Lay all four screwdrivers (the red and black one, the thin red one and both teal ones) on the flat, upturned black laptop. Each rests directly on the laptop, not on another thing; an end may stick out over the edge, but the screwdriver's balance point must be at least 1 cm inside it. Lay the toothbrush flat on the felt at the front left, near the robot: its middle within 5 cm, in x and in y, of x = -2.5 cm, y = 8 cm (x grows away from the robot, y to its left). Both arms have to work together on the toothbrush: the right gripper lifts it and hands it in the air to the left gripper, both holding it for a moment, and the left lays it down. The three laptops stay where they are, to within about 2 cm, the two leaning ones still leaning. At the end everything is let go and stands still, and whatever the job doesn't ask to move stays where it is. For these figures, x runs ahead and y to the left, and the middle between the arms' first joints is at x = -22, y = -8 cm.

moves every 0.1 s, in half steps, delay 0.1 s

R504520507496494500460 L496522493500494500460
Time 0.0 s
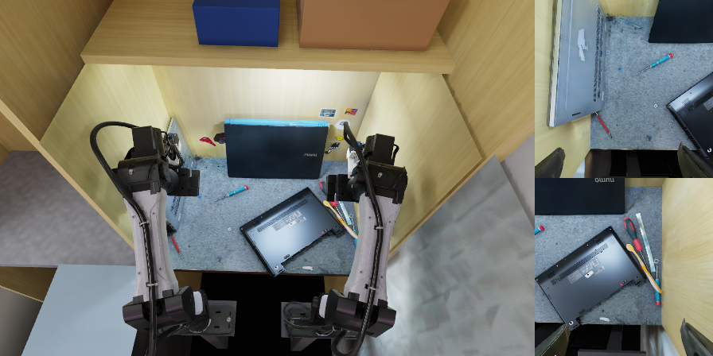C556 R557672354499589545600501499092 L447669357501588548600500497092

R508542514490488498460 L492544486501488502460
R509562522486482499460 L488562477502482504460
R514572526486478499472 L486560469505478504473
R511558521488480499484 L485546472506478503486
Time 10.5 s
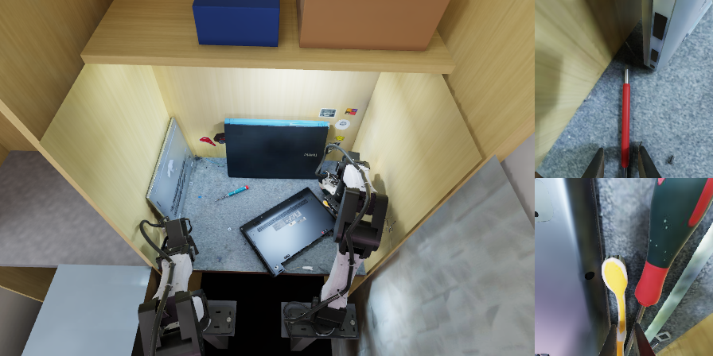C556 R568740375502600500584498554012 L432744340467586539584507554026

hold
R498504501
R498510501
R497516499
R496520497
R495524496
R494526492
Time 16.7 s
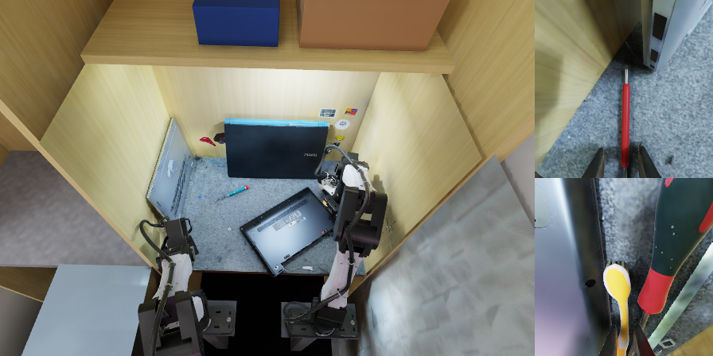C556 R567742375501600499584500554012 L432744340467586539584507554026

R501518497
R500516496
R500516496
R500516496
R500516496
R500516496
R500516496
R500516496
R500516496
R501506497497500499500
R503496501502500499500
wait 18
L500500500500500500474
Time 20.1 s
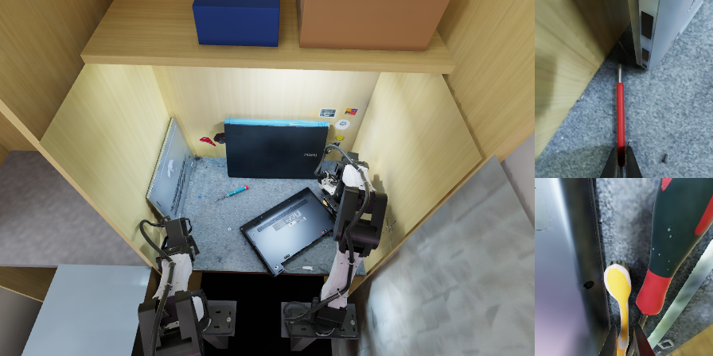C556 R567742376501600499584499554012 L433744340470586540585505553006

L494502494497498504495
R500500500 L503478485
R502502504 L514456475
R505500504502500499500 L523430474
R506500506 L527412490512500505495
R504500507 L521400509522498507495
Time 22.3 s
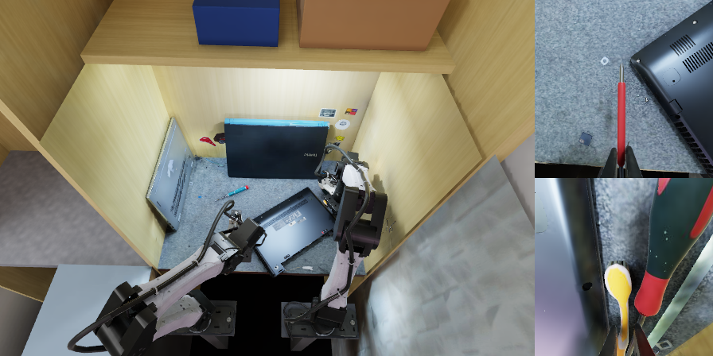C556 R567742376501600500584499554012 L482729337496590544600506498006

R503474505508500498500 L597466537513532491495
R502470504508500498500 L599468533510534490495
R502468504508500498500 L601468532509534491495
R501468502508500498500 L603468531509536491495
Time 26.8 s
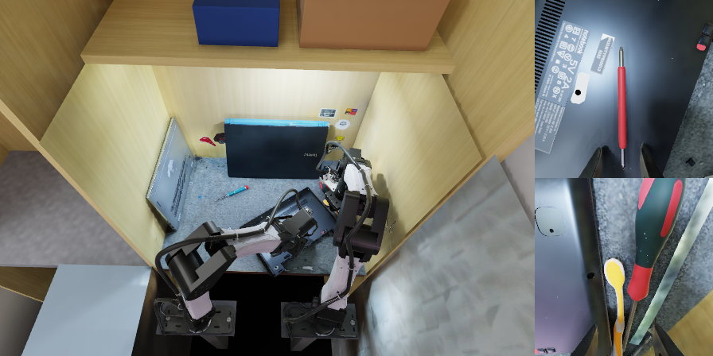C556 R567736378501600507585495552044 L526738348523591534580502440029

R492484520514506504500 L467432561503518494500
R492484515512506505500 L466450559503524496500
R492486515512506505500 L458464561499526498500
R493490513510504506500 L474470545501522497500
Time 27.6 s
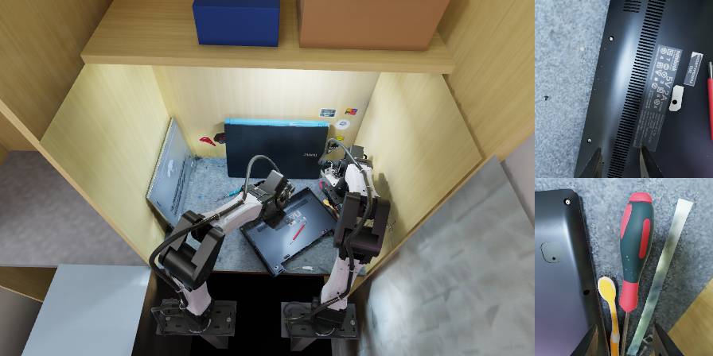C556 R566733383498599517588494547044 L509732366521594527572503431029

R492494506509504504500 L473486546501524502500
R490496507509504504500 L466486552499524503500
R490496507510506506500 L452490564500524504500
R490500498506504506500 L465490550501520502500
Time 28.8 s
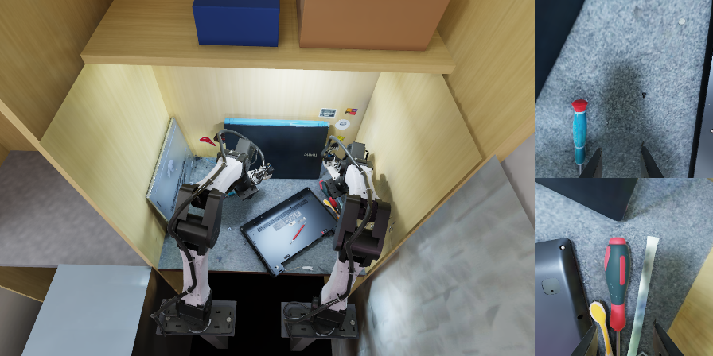C556 R566730390497595532591490540044 L487734388514598515553505415029

R485514490 L483488527503510501500
R487514489 L486488525504508500500
R487516489500500504500 L487488523504506500500
R487518489 L484488525503506501500
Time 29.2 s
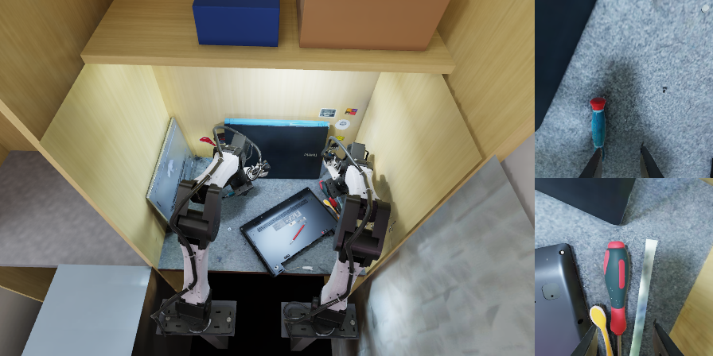C556 R566730391496594533592491538044 L484734392513598514548506413029

R486520487 L483490523
R488518486 L484490525
R489518488 L483490523503504501500
R488520486 L482490521
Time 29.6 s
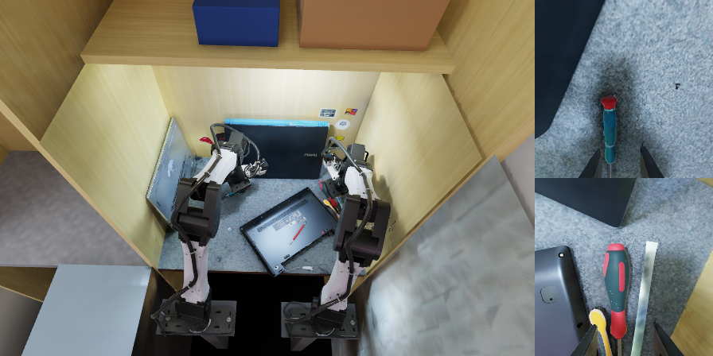C556 R565731391496594534592491538044 L482735394512599512546505412029

R489520488 L487490518
R488520486 L491488514
R488520486 L494488510
R488520486 L494488510
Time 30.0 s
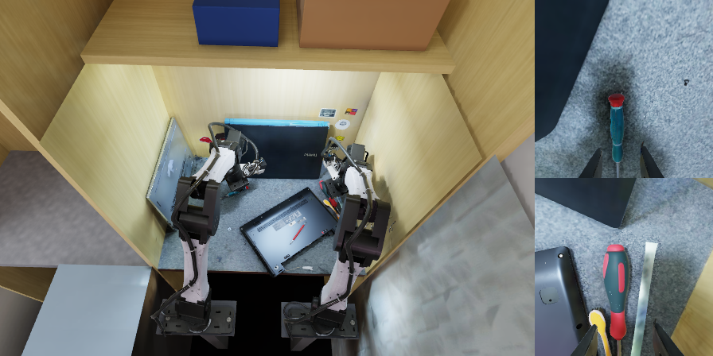C556 R565731392496594534592491537044 L480735396512599512545505411029

R487520484 L496488509
R489514488 L496488509
R494506494 L496490509
L498492505
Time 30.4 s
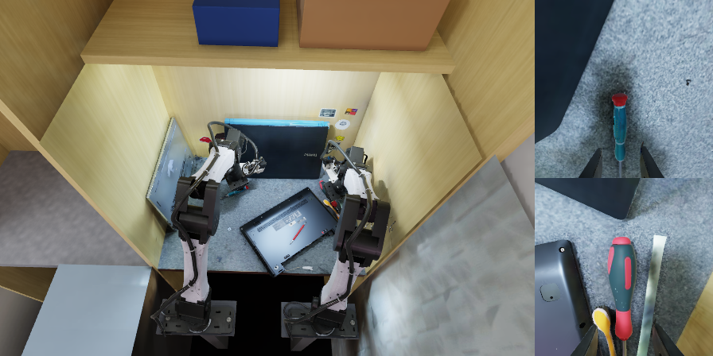C556 R565734390495594532592492537044 L480734396512598513545506411029

L499496503
hold
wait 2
R497514506
R495526512
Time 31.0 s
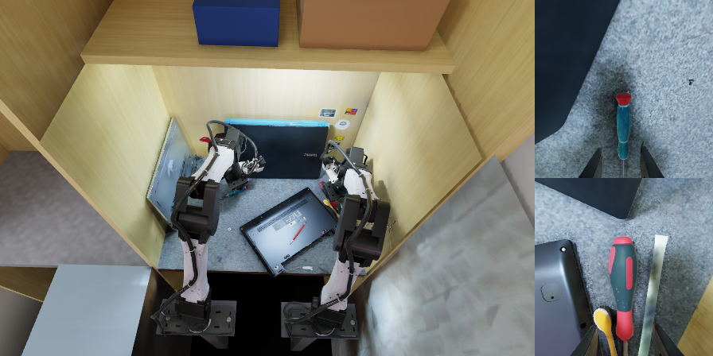C556 R565734390494594533592492537044 L480734397512598513545507411029

R496528509
R491538505
R493546504494500501500
R492554502492500502500
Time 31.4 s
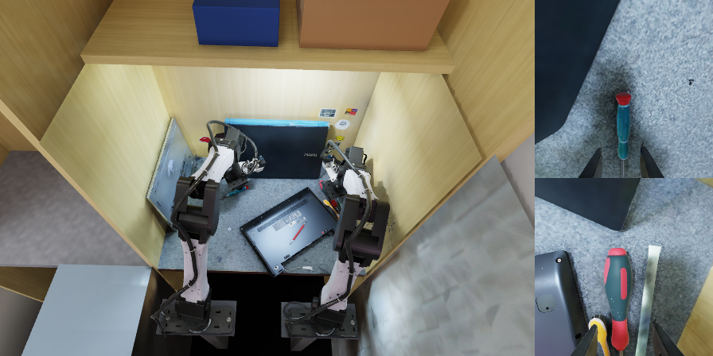C556 R565734393495593537592490537044 L480734397512598513545507411029

R493556499489502501500
R493550495489500501500
R494546497489500501500
R496546497489500501500
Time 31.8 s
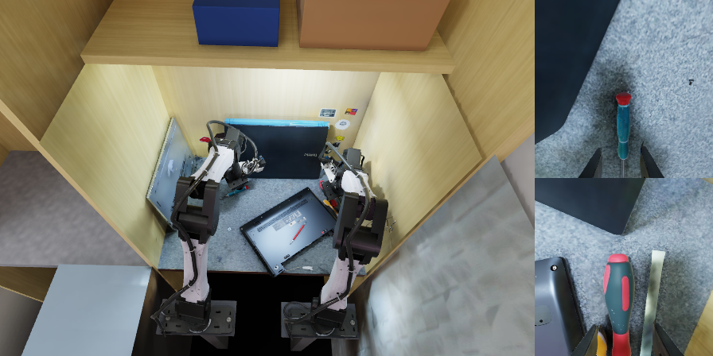C556 R564737394495593537593490537044 L480734397512598513545507411029

R496550500491500500500
R494548501491500500500
R494542497491500500500
R496540493489500501500
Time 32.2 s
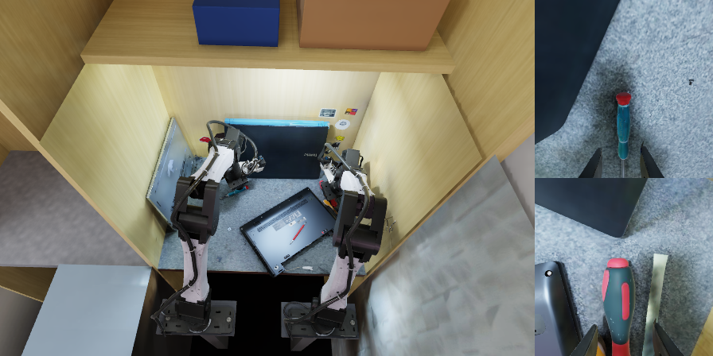C556 R564739395495592538593490537044 L480734397512598513545507411029

R498536492489502501500
R498536492489500501500
R498536492489500501500
R499536494491500500500
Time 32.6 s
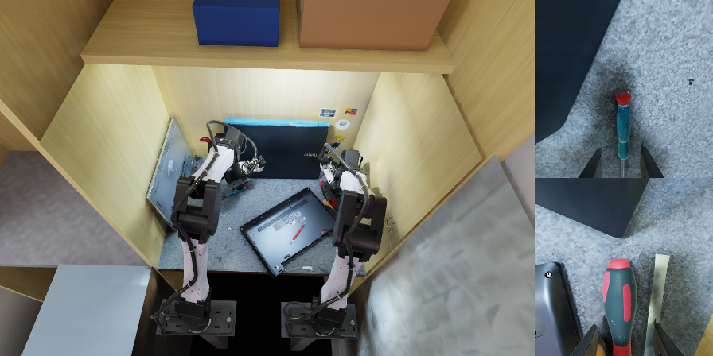C556 R563739395495593537593491536044 L480734397512598513545507411029

R499526494493500499500
R499512498
R500504500
hold
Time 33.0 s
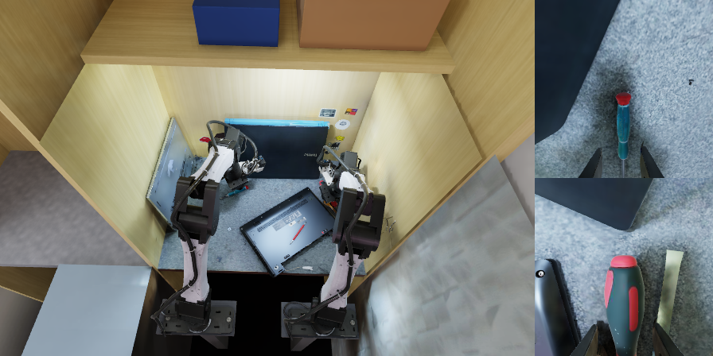C556 R563743394494594534593493537044 L480734397512598513545507411029

hold
hold
hold
hold
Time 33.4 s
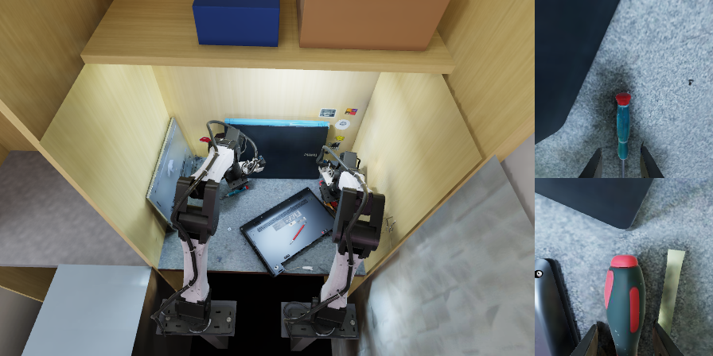C556 R563743394495594534593492537044 L480734397512598513545507411029

hold
hold
R500500500500500500460
R500500500500500500460
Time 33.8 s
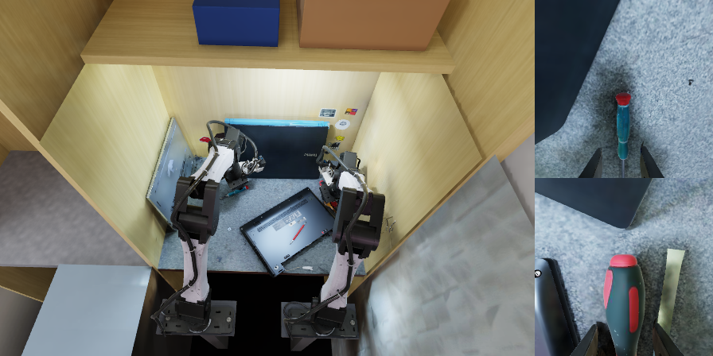C556 R563743394495594534593492537034 L480734397512598513545507411029

R500500500500500500476
R500500500500500500476
R500500500500500500476
R501498502500496500490
R501498502500492500490
R504496503500488500490
R505494504500486500490
R503490505501486502490
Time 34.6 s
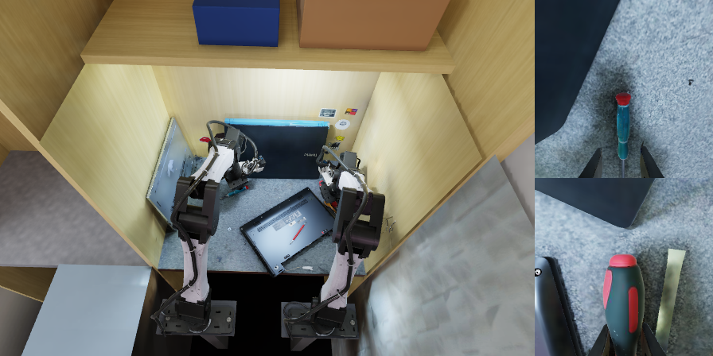C556 R563743394495594533592491538025 L480734397512598513545507411029

R501486506501488502490
R502472508502490504490
R505460509504492503490
R505436513508494502490
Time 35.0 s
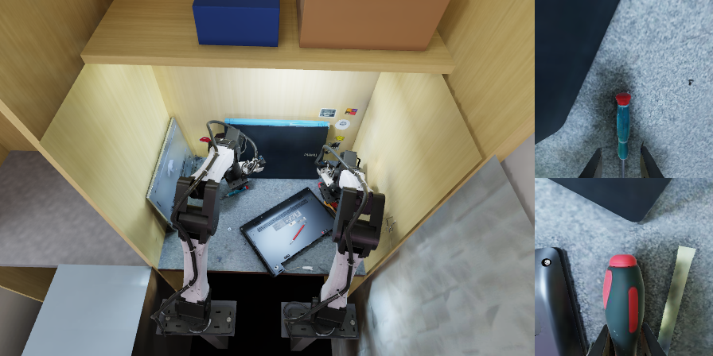C556 R563743392493595529590493543025 L480734397512598513545507411029

R505414518512496501490
R490398510514508501490
R474386502516520500490
R478394505519522501490
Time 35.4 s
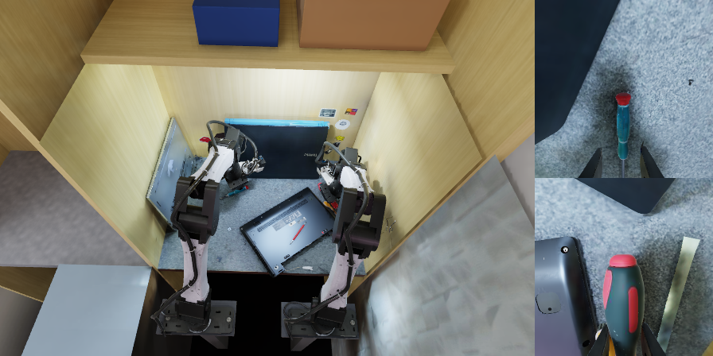C556 R561738389492597525591496542025 L480734397512598513545507411029

R464414496518532500490
R458438481514542501490
R448456462508550502490
R445464457508556502490
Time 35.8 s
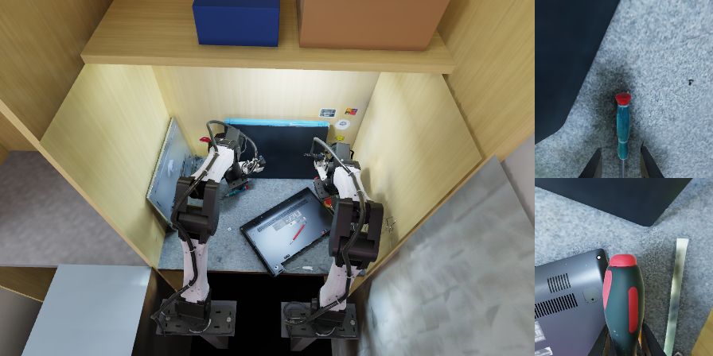C556 R554729387496595530595495529025 L480734397512598513545507411029

R451470458509560504490 L500506500
R452472457509562504490 L501514502
R455472458509564504490 L501522502
R455472458511564503490 L501532502
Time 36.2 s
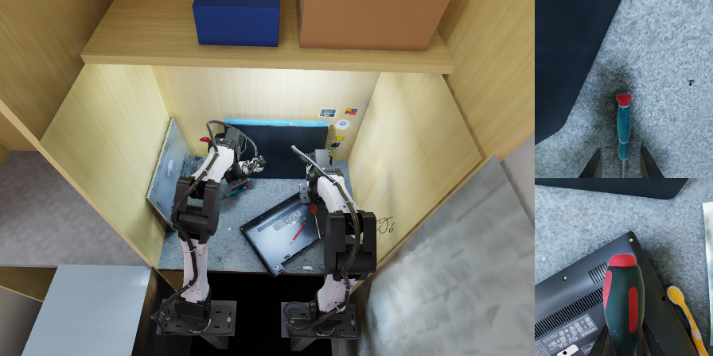C556 R543729380502596529600496506025 L480734398512598514545507411029

R456478455511566503490 L500542496
R458482455511566503490 L501546493
R465496460511562503490 L500548491494500501500
R473504467510556502490 L500548491492500502500
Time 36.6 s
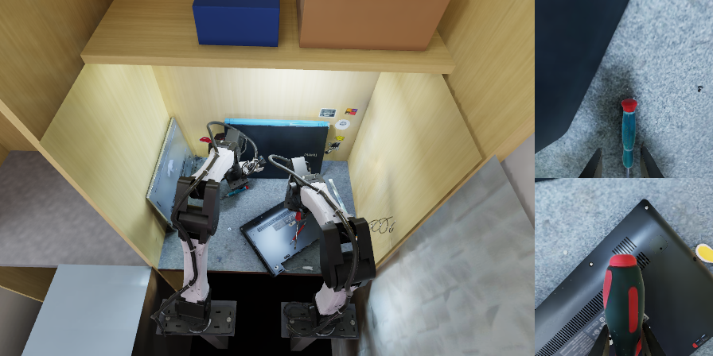C556 R532729372509596528598497479025 L480735399513598517545509411029

R484506474510546502490 L500546491492500502500
R496508488512534501490 L500542491494500501500
R507512496511522499490 L500540491494500501500
R512514501508514498490 L501538488492500502500
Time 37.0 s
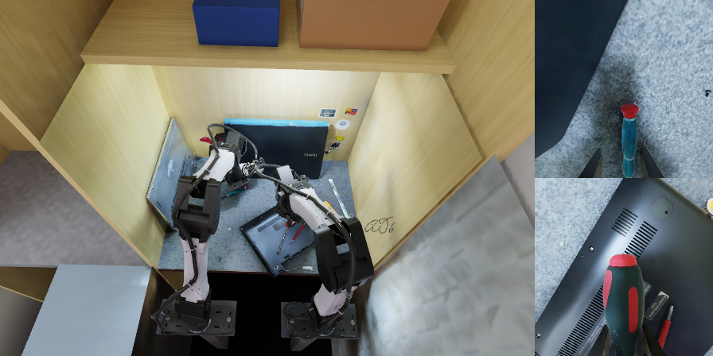C556 R527733368513595527592499461025 L480738399513598516545509411029

R511512499505508497490 L500536491492500502500
R509512500504504498490 L500536491494500501500
R508514498 L500536491
R508516498 L502536490494500501500
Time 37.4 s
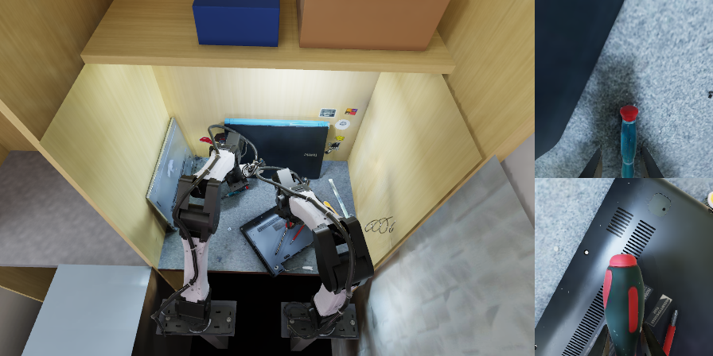C556 R528735368513595529591500457025 L480739399513598516545509411029

R508518498 L502536490494500501500
R508516498 L500534491494500501500
R508508498 L501534488492500502500
R508502498 L501532488492500502500
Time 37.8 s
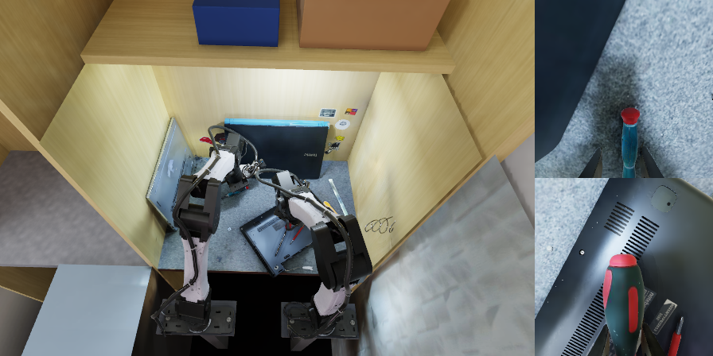C556 R528738368513595528591500457025 L480740399513598517545509411029

R509500500 L501532488492500502500
R509498500 L501530488494500501500
R509498500 L501528488494500501500
R507498501 L500524491
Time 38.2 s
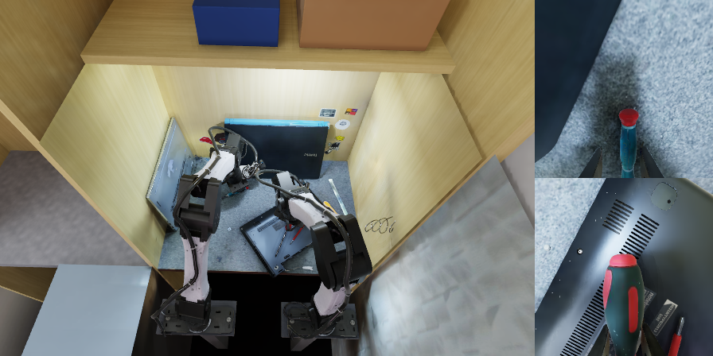C556 R528738368513595528590500457025 L480742399512598515545508411029

R505496502 L502514495
R504496503 L502506499
R503496501
R501496502
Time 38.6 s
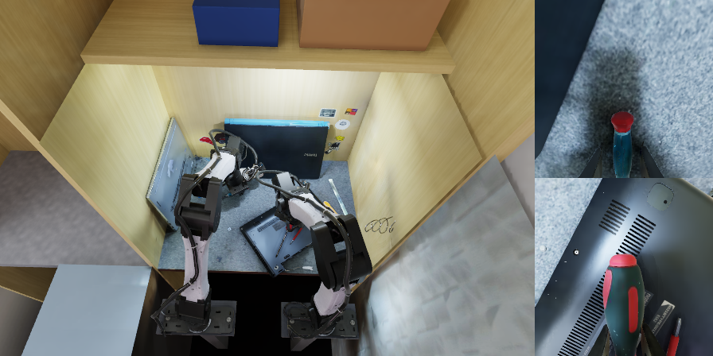C556 R528739368514595529590499457025 L480744398512598513545507411029

R500496500
R500494500
R500494500
R498494501
R498496501
R500496500
R501496502
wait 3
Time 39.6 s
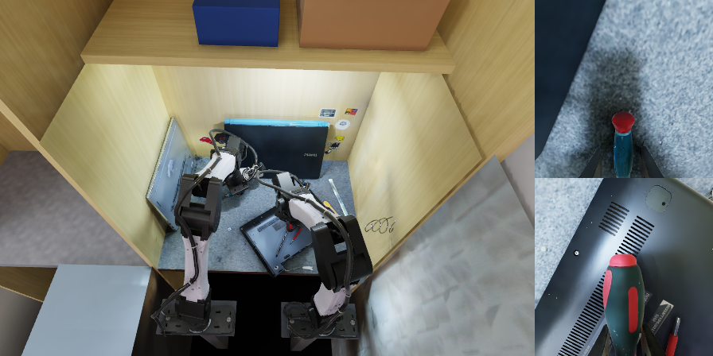C556 R529738368515595529590499457025 L480744398512598514545507411029

R498500501500500500515 L500500500500500500471
R498500501500500500515 L500500500500500500471
R500498500500500500513 L500500500500500500487
R500500500 L500500500500500500487
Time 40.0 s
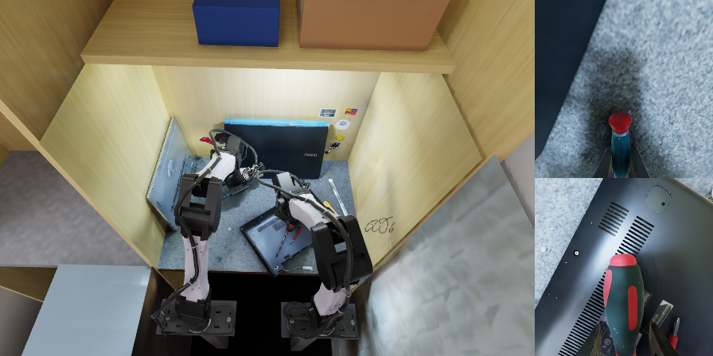C556 R529738368515595529590499457038 L480744398512598514545507411013

L500500500500500500487
hold
R500476500 L501476497
R500452500 L502450495
R511438512501490502500 L508424489500496500490
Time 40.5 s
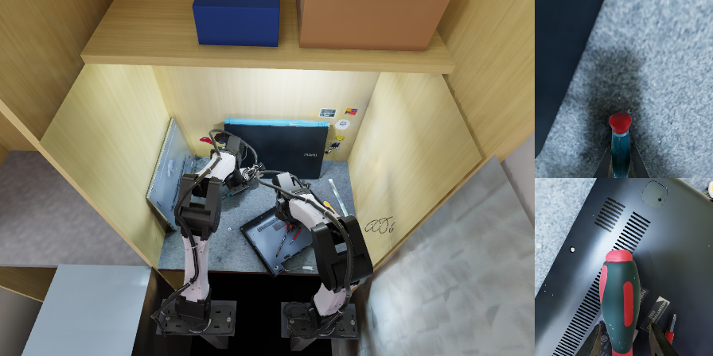C556 R529738366516595526590497457038 L480744397512599512545505411013

R519432531503480505500 L516396492506492499490
R524448528501476506500 L520386503514490497490
R524468524497468506500 L538386491519482497490
R522480520492462506500 L549394476519474497490
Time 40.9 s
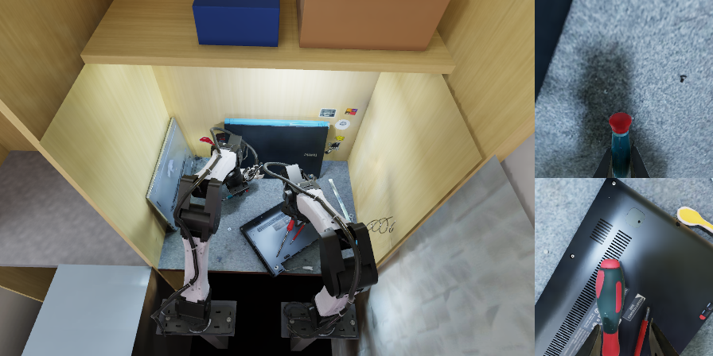C556 R534730367514595527592497461038 L481738392511599506548500412013

R525484521492460506500 L551408459512470498490
R526490523490458507500 L549434442506464499490
R527498522489456506500 L545454435504458498490
R523504522489456506500 L541464440506458499490
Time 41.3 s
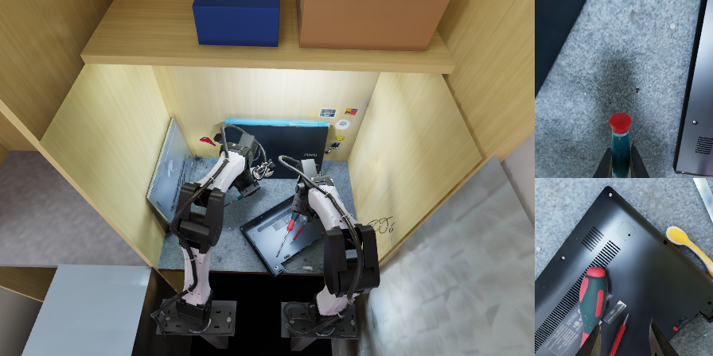C556 R540727369509597524597497475038 L490730385511599509558501419013

R524510519487456505500 L543462445508456498490
R525512518485454506500 L546460446510456497490
R525512521488458507500 L542460451510458497490
R527512522488456507500 L543464448510456497490
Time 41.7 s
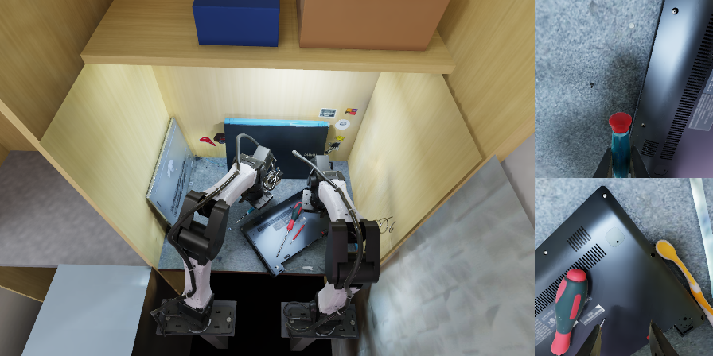C556 R547728370506598519600496492038 L499730373510599508571499430013

R527512522488456507500 L543470448510454497490
R526512523489458506500 L538472453510456497490
R533514523488454504500 L535488459509460495490
R535514522488454504500 L528500467511462494490
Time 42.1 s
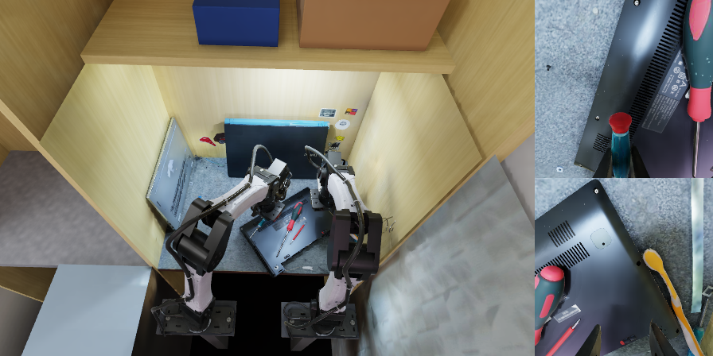C556 R553729372503599513600496509038 L507731363508599509582498443013

R529512521491460505500 L518498475510470497490
R529512521490460503500 L507500487509478500490
R527512522490460503500 L500500504512486498490
R530514523490462503500 L496504509511492499490
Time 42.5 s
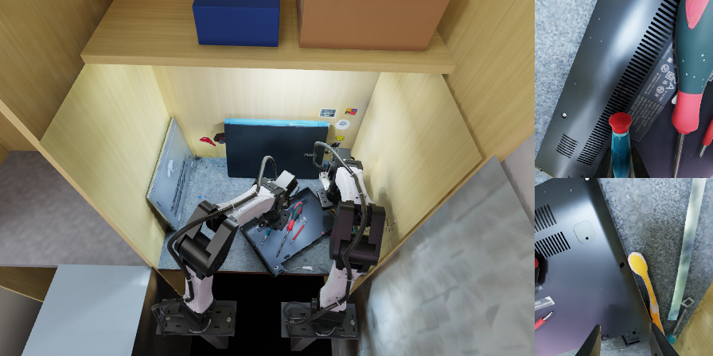C556 R560730373502600507596496526038 L511736359508599510588497454013

R520514517493472504500 L494496506510494502490
R517514516493474504500 L495492507510496502490
R516512514495478503500 L497492506508496502490
R517514516495480503500 L497492506508498502490
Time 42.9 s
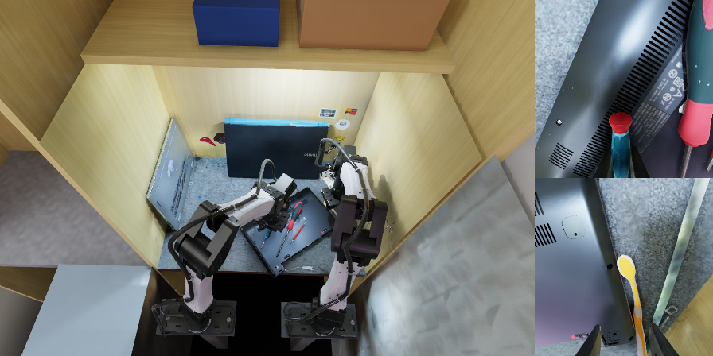C556 R563731375502600504592497539038 L511738359509599511589497455013

R518514513494480501500 L498492508508498502490
R518514513492480502500 L497494506508498502490
R520514512492482502500 L497496506506498503490
R517514511495484503500 L496496505506498503490
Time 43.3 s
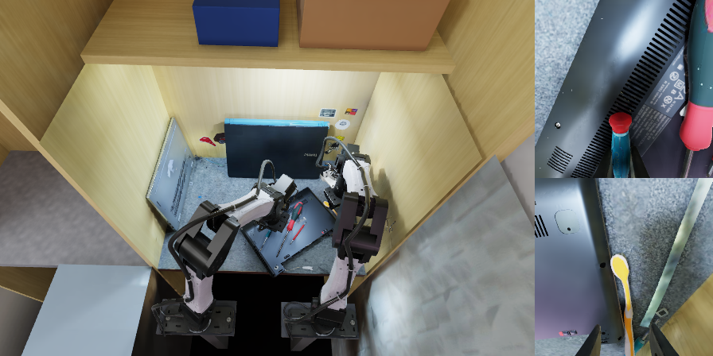C556 R566731376502600502589497546038 L511739359509599512590497456013

R512514510496488502500 L496494505506498503490
R505512509497492504500 L496494505506498503490
R503512510497494504500 L496494505506498503490
R502512508497496504500 L496494505506498503490
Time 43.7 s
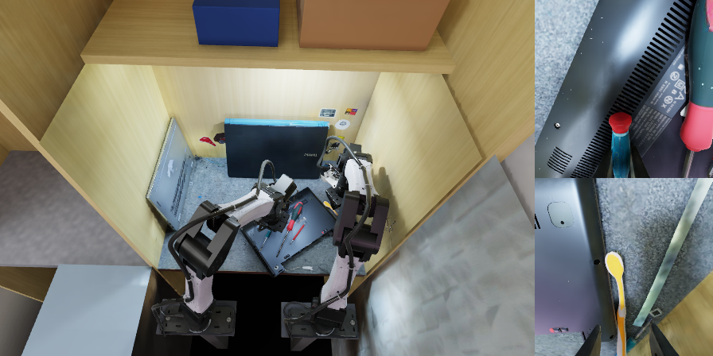C556 R567731376503600501587497550038 L511739359509599512590497456013

R502512508497496504500 L496494505506498503490
R503510505 L496494505
R502506504 L496494505
R500502504 L496494505
